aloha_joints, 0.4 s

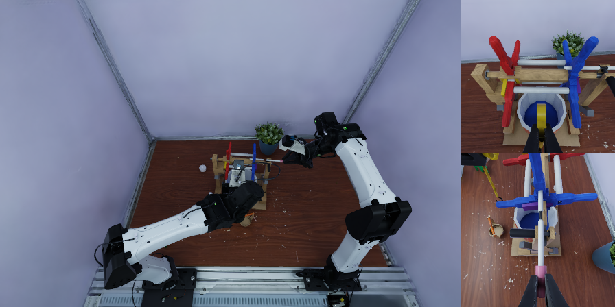R joints 7 103 113 -81 -42 -71, 354 -144 295, 14 69 -71, 99 -11 9, 11. L joints -63 81 71 -31 -50 -33, 280 38 287, 91 -8 -41, -9 -100 0, 8. Camera -104 50 895, 64 3 -77, 1 -100 -3
[-1.104, 1.420, 1.244, -0.544, -0.877, -0.581, 0.08, 0.127, 1.802, 1.976, -1.417, -0.734, -1.232, 0.12]

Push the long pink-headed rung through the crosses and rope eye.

[-1.104, 1.420, 1.244, -0.544, -0.877, -0.581, 0.00, 0.127, 1.815, 1.991, -1.421, -0.736, -1.233, 0.00]
